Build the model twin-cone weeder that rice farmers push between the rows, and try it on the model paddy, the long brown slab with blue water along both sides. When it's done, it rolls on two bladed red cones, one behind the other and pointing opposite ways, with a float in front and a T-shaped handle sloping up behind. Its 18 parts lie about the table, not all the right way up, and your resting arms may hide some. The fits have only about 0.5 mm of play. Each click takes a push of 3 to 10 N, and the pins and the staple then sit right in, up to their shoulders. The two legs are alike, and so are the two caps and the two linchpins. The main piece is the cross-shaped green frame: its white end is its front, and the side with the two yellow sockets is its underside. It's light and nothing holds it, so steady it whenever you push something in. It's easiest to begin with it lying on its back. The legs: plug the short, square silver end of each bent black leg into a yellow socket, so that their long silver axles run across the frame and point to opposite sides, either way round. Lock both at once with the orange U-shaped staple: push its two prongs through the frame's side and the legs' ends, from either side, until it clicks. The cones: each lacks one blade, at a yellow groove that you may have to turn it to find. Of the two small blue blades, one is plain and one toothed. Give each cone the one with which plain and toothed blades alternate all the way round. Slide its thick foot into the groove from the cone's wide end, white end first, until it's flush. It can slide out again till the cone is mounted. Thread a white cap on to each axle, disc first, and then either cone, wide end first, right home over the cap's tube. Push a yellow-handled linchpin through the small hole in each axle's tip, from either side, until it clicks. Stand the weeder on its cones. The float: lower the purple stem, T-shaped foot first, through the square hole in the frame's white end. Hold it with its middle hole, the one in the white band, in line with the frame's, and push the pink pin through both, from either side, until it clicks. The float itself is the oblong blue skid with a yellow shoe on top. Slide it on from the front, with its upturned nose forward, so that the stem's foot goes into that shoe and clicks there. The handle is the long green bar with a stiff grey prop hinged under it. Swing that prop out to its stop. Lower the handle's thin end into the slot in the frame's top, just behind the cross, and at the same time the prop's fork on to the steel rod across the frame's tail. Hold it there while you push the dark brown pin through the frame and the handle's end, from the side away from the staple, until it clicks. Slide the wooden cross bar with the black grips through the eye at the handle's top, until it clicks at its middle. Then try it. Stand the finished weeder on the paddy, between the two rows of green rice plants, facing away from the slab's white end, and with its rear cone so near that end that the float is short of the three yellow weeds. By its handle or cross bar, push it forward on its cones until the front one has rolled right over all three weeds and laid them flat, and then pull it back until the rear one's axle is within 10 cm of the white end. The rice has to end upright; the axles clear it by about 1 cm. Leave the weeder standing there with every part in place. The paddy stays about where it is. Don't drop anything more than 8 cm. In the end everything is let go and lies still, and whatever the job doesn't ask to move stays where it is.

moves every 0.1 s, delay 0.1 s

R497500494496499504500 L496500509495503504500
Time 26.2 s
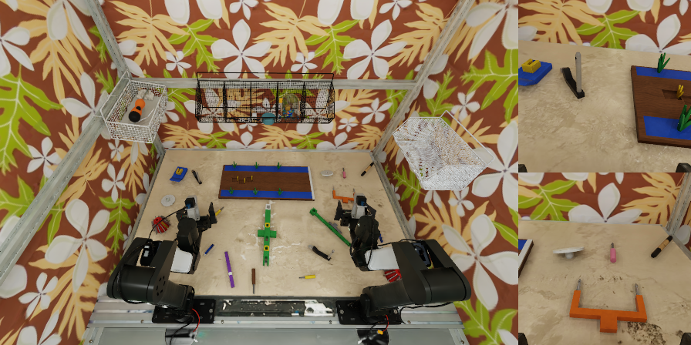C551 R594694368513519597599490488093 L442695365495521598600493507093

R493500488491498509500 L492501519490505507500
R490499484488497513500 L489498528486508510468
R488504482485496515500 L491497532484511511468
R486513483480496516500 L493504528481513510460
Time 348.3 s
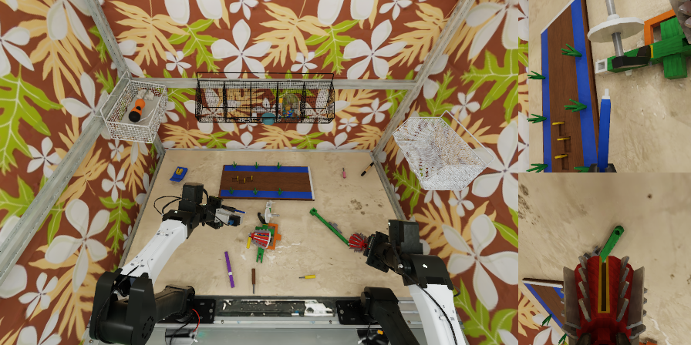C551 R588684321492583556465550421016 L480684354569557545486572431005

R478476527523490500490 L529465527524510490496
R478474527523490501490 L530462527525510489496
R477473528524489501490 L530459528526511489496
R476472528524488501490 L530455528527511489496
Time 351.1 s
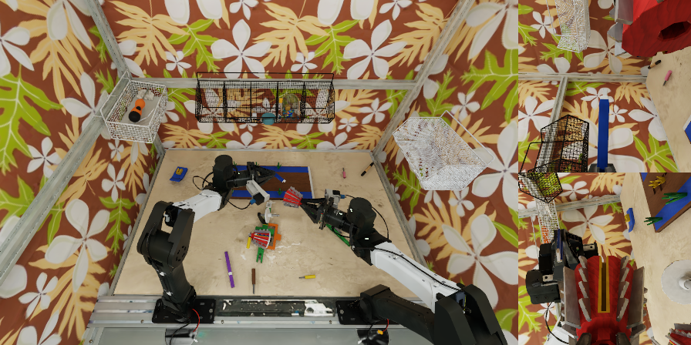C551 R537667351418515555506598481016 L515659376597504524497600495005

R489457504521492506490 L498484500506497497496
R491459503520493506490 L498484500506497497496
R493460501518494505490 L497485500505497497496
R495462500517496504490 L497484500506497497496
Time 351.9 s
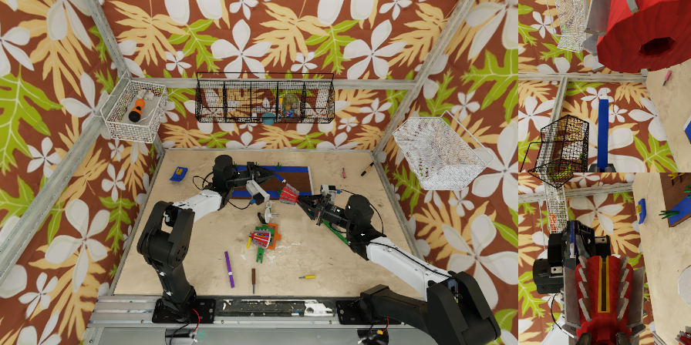C551 R534664352415510551504599487016 L515659376597504524497600495005

R498468501514498504490 L497484500506497497496
R498469501514498503490 L497484500506498497496
R498469501514498503490 L497485500506498497496
R498469501514498503490 L498485500506497497496
R498469501514498503490 L498484500506497497496
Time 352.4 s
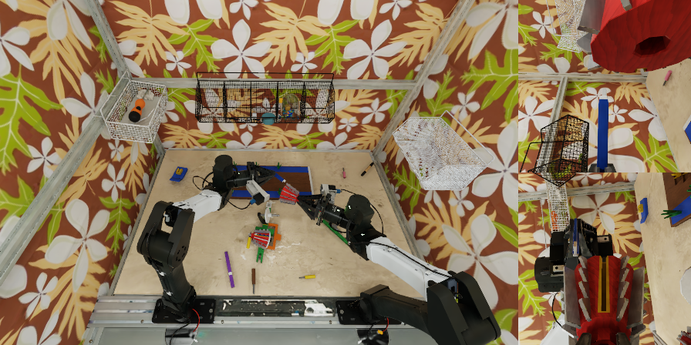C551 R534664352415510551504599488016 L515659376597504524497600495005

R498469501513498504490 L498485500506497497496
R498469501513498504490 L497485500506497497496
R498469501513498504490 L497484500506497497496
R498469501513498504490 L497485500505497497496
R498469501513498504490 L498485500506497497496
R499472501512498503490 L498484500506497497496
R500479500510499502490 L497484500506497497496
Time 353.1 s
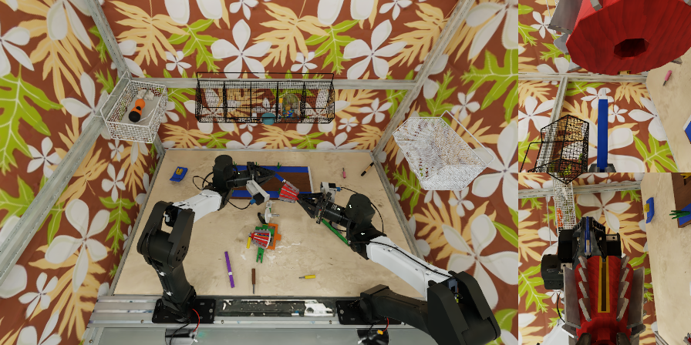C551 R533659352414505550502600494016 L515659376597504524497600495005

R500487499507500501490 L497484500506498497496
R500493499505500501490 L497484500506498497496
R501493500504500501490 L498485500506497497496
R502494500504500501490 L498484500506497497496
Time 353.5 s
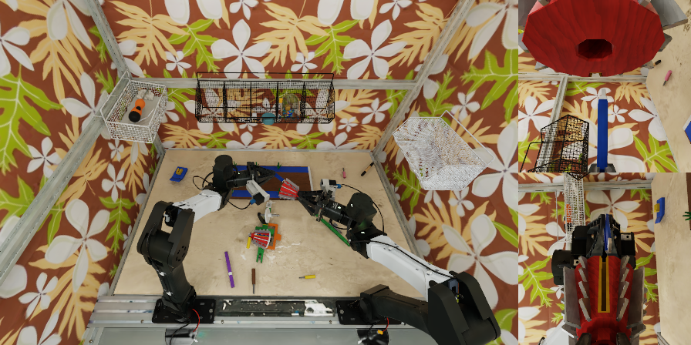C551 R533657352413503550501600497016 L515659376597504524497600495005

R501495500503500501490 L498485500506497497496
R501496500 L497485500505497497496
R501496500 L497485500505497497496
R501496500 L497485500506497497496
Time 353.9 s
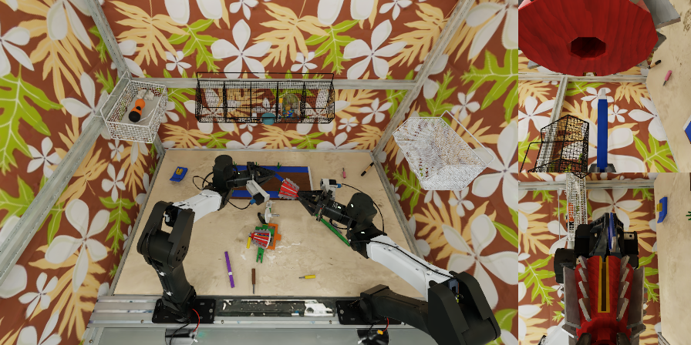C551 R533657352413502549501600498016 L515659376597504524497600495005

R501497500 L498485500506497497496
R501497500 L498484500506497497496
R501497500 L499484499509495492496
R501497500 L501485499512493488496
R501497500 L503486497511493489496
R501497500 L505485497509495491496
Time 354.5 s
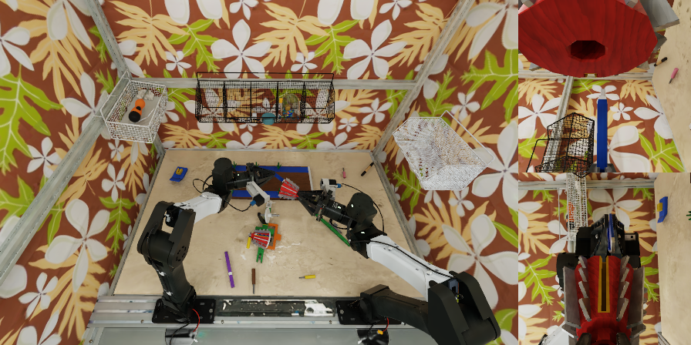C551 R533657352413502549501600498016 L516659375596498526502600500004

R501497500 L503484499507496493496
R501497500 L500487501506496495496
R502497501 L499491501504496496496
R502497501 L499493501503497496496
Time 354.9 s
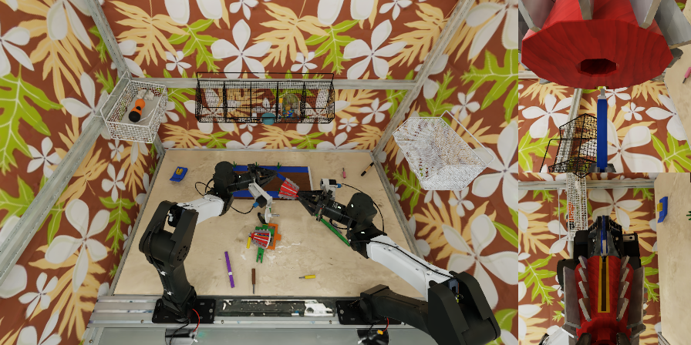C551 R533657352413502549501600498016 L517657375596495527504600503005

R501497500 L499493500503497497496
R501497500 L499494500503497497496
R501497500 L499494500503497497496
R502497501 L499494500503497497496
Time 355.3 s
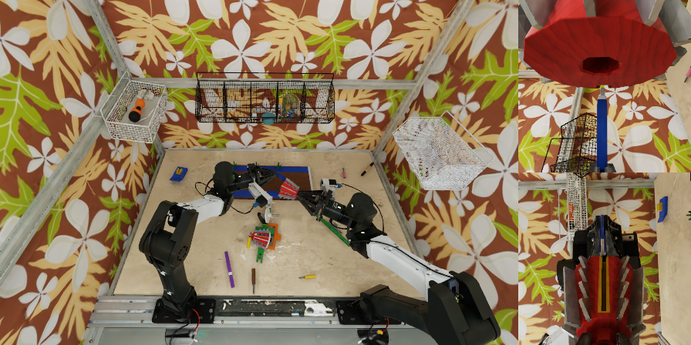C551 R533657352413502549501600498016 L517657375596495527504600503005

R501497500 L499494500503497497496
R501497500 L499494500503497497496
R501497500 L499494500503497497496
R501497500 L499494500503498497496
R501497500 L499493500503498498496
R501497500 L499494500
